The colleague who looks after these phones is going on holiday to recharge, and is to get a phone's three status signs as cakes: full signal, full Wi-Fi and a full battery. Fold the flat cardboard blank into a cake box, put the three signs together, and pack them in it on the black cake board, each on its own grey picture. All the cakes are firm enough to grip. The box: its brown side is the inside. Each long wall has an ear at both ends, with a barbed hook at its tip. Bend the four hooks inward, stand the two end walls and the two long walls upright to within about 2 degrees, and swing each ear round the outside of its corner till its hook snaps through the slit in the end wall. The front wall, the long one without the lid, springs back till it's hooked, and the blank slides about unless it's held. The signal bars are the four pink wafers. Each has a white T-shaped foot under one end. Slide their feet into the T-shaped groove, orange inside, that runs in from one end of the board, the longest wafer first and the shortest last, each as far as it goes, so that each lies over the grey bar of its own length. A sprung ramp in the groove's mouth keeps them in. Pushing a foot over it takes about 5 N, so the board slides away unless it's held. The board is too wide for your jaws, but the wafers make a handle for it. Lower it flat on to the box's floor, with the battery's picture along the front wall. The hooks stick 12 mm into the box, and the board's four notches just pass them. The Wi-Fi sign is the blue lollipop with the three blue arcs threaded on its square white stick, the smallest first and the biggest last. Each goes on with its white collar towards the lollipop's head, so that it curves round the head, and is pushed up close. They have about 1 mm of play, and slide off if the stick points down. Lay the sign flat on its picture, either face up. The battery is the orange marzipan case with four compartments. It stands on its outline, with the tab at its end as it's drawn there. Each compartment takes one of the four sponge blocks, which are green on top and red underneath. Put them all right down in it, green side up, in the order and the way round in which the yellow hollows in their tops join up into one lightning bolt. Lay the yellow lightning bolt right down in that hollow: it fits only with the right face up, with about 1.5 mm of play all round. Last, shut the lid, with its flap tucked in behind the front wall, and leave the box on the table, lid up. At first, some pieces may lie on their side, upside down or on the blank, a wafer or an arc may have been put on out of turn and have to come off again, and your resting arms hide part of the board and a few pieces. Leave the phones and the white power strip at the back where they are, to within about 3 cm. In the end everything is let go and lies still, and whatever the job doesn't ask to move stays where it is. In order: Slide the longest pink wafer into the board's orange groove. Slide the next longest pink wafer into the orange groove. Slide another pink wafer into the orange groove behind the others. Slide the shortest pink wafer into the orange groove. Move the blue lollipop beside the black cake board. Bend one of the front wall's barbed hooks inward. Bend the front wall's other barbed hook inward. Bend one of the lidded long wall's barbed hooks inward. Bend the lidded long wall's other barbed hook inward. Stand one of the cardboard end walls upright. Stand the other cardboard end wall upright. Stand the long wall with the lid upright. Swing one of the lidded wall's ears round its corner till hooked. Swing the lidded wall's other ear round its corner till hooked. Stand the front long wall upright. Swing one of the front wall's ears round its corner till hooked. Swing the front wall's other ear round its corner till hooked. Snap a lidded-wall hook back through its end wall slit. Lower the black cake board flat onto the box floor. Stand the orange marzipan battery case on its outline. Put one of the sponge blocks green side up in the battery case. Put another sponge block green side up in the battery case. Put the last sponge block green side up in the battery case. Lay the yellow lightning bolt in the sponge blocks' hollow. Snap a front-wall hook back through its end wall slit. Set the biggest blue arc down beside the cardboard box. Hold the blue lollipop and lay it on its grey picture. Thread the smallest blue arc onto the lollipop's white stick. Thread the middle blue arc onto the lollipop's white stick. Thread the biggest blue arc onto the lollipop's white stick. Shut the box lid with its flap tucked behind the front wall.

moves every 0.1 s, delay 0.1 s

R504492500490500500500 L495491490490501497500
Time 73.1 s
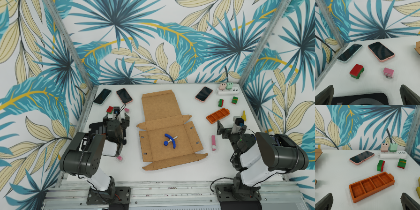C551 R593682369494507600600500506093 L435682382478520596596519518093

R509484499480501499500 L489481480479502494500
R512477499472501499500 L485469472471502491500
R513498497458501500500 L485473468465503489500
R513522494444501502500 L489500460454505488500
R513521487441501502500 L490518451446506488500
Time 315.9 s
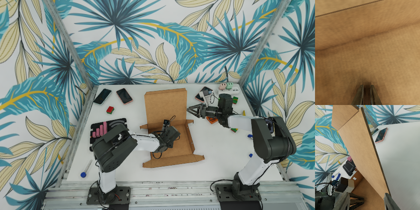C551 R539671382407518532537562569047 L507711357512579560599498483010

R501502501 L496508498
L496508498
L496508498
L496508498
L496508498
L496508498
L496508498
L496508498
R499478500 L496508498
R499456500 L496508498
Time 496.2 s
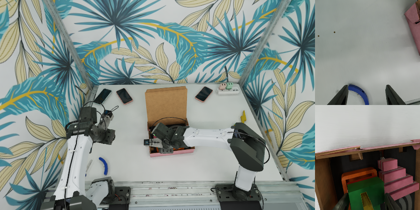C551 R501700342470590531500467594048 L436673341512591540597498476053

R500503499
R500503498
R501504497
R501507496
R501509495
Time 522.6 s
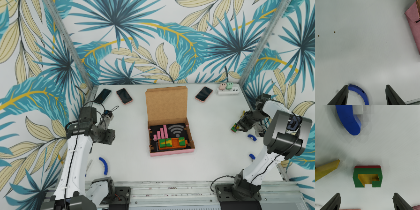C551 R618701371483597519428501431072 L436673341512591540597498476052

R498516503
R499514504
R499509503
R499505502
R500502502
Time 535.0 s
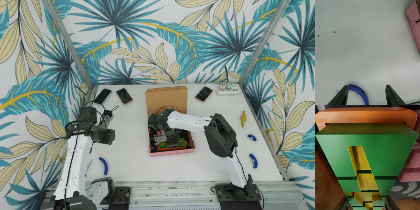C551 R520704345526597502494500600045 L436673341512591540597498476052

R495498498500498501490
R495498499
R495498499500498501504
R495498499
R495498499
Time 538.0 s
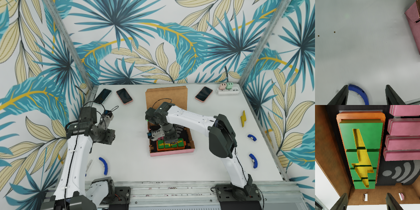C551 R517691346524597502492500600052 L436673341512591540597498476052

R548485509501519501500
R560491517503526503500
R568496524505532505500
R568500528508534507500
R566502529509535508500
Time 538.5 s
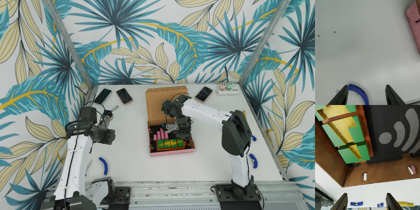C551 R539689351526596495518501598052 L436673341512591540597498476052

R565504530510535508500
R564504531510535508500
R565504531510535507500
R565504531510535507500
R566504531511535506500
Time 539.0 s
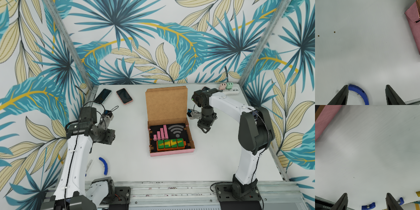C551 R566692361518598490558497581052 L436673341512591540597498476052

R566503531511534506500
R567504531510534506500
R567506532509534505500
R567508535508534505500
R567509535508534505500
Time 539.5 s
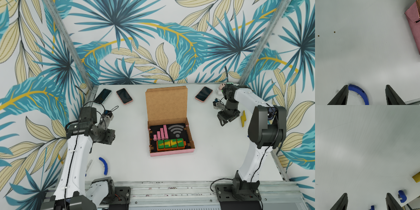C551 R596695372509599492589495546052 L436673341512591540597498476052

R567508533508534505500
R564506531508533504500
R560505529507532504500
R549504523506528504500
R541503519505525504500
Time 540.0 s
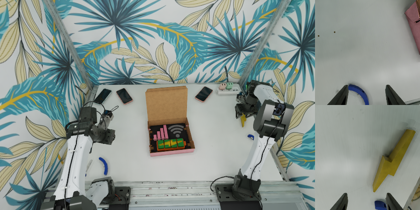C551 R626700386503600498600497503052 L436673341512591540597498476052

R523501510503517504500
R509499505502510503500
R500498501501505502500
R498497501501503502500
R499497503
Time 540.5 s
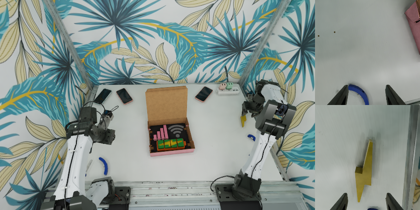C551 R637701389500600500599500483052 L436673341512591540597498476052

R500497504
R501498504
R501500502
hold
hold
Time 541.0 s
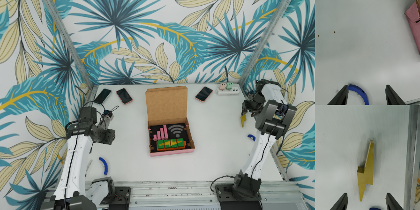C551 R636700390499600501598501481052 L436673341512591540597498476052

hold
R499509501
R497517502
R496522501
R496523500
R497521500
R498518501
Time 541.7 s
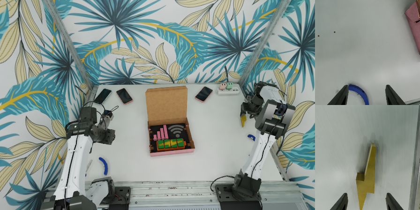C551 R636705390498600501598502480052 L436673341512591540597498476052

R498513500
R498509500
R497506498
R497505498
R496505497
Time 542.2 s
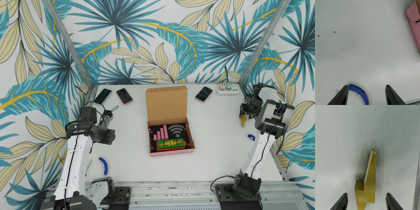C551 R636708391499600502598501480052 L436673341512591540597498476052

R497505497
R497504497
R498502498
hold
hold
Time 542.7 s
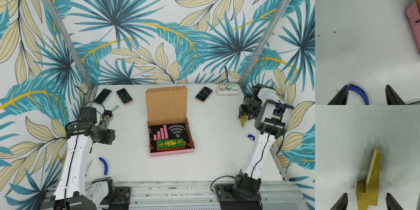C551 R635710390498600501598502481052 L436673341512591540597498476052

hold
hold
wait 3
R500499500500499499484
R501499500500499499484
R501498500500499499492
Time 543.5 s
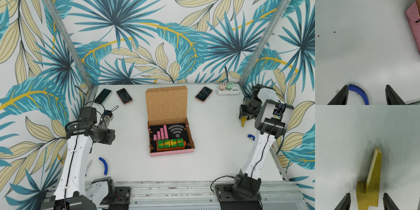C551 R635710390498600500598502481040 L436673341512591540597498476052

R501498501
R501498501
R501498501
R501498501501500500483
R501498501501500500483
R501498501501500500491
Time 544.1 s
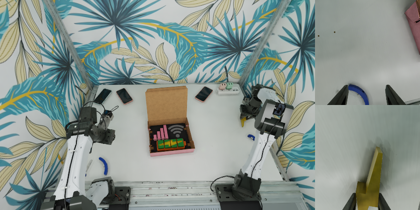C551 R635710390498600500598502481027 L436673341512591540597498476052

R501498501501500500494
R501498500500500500494
R501498501500500500494
R501498501501500500504
R501498501
R500484501
R499469499
R491465497501495499500
R483467493500491499500
R465474485499482499500
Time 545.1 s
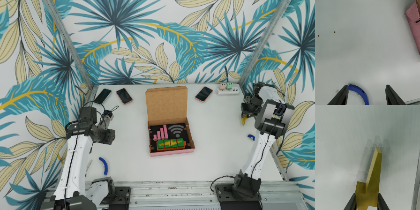C551 R635706391499600501598502482026 L436673341512591540597498476052

R452483479497476499500
R439489473496469499500
R435488475498465498500
R432487474500462498500
R431485475501461497500
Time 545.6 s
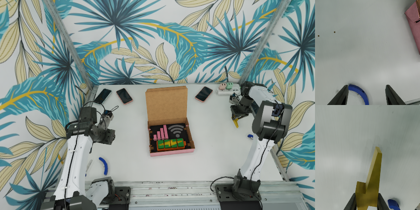C551 R612698381499600498598502518026 L436673341512591540597498476052

R431486474500460498500
R431488474499460498500
R432489472498460498500
R432490469498461497500
R432489467497461497500
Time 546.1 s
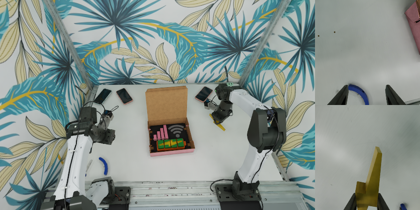C551 R581693372501600499574500567026 L436673341512591540597498476052

R433488466497462497500
R434489466496462497500
R435488467496462496500
R435485469497462497500
R434487471497462497500
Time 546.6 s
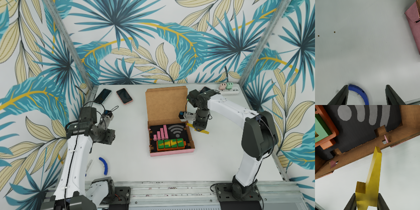C551 R553689360504600499534500594026 L436673341512591540597498476052

R436493470496463495500
R437496470495463494500
R446499473495466493500
R455501476496470494500
R477519484496481494500
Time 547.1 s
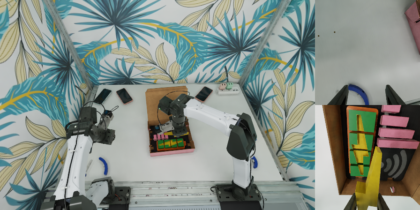C551 R520682348503600502478499598026 L436673341512591540597498476052

R494536491497490494500
R503534496497496495500
R504525499498499496500
R501514502
R502509501
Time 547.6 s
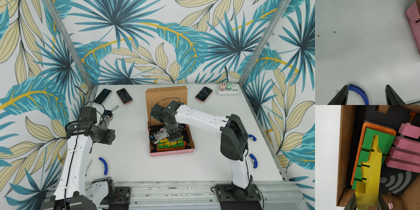C551 R515689344507600501466501594026 L436673341512591540597498476052

R504509500498500497500
R505509499498500496500
R504509498498500496500
R504507498498500497500
R504504498
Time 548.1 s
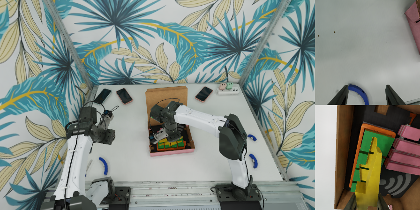C551 R515690344507600501465502594026 L436673341512591540597498476052

R503501499
R502500499
hold
hold
hold
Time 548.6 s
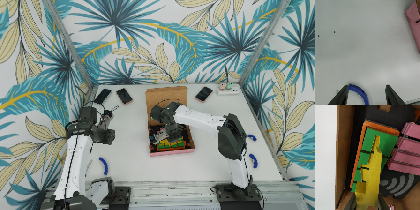C551 R516691344509600500466503594026 L436673341512591540597498476052

hold
R501505502
R503511503
R503515504
R501515505501500500500
R497512505
R495511504
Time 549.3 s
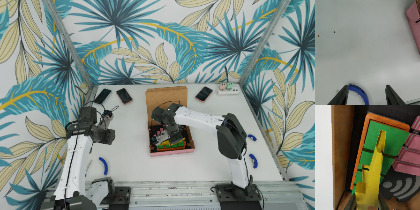C551 R518695344511599498466505594026 L436673341512591540597498476052

R496510503
R496508503
R495507503
R494506502
R493505501
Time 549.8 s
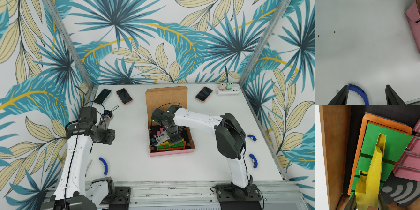C551 R517698345511599499466505594026 L436673341512591540597498476052

R492504500501500502500
R492503500
R491502500
R491502499
R490501498
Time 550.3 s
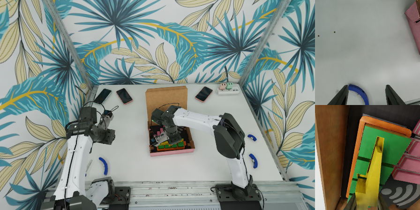C551 R517699345510599499466505594026 L436673341512591540597498476052

R490500499
R491499500
R491499501
R491499501
R492500501501501504500
R493501502501501505500
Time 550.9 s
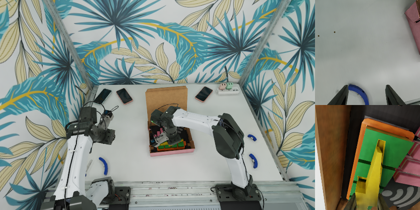C551 R516700344511599499465505594026 L436673341512591540597498476052

R493502502501500506500
R495502501501500507500
R495503501500500508500
R495504501500500508500
R495505501499500508500
R495505501499500509500
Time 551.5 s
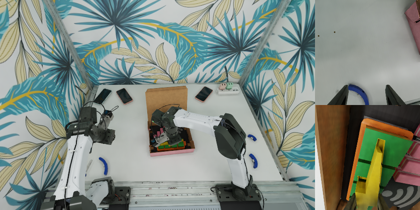C551 R517700344509600500466503594026 L436673341512591540597498476052

R495505501499500508500
R495505501500500506500
R495505501500499505500
R495505501500499505500
R495505501500499505500
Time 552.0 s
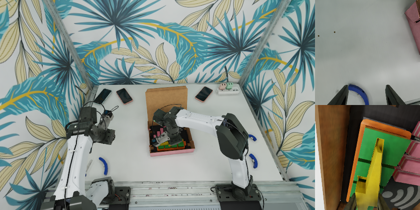C551 R517700344505600499466503594026 L436673341512591540597498476052

R495505501499499504500
R495505501499499503500
R495505501499500503500
R495505501500500503500
R495505501500500503500
R495505501
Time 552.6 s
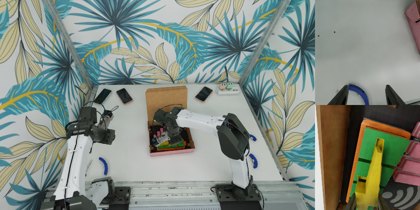C551 R517700344504600499466502594026 L436673341512591540597498476052

R495505501
R495505501
R497503500
R499501499
R499498499500499500500
R499495500500499497500
R499492500500499494500
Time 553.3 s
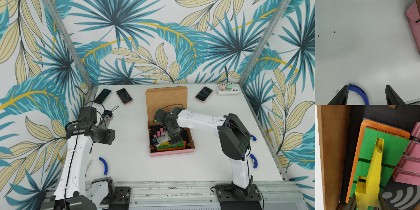C551 R517700344503600500466501594026 L436673341512591540597498476052

R499490501500499491500
R499490501501499493500
R504490499501500494500
R509490499501501495500
R508491499501501495500
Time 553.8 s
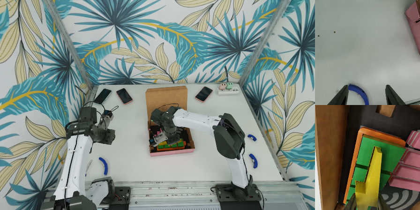C551 R514700345506600499464503593026 L436673341512591540597498476052

R508491499501501495500
R508491499501501495500
R507492499501500496500
R506494498500500497500
R505496498
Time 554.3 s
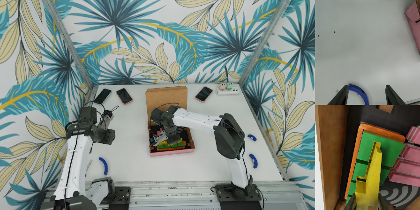C551 R515698345508600500465503593026 L436673341512591540597498476052

R502497499
R500498500
R499498501
R498498501
R498498501
R499498501
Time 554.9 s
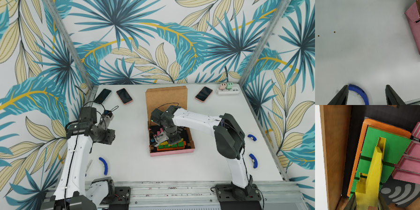C551 R516698345510599499465504593026 L436673341512591540597498476052

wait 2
R500500501501501500500
R501500502
R501502502
R501504502
R500505501
R499506500
R499507499
R497507498
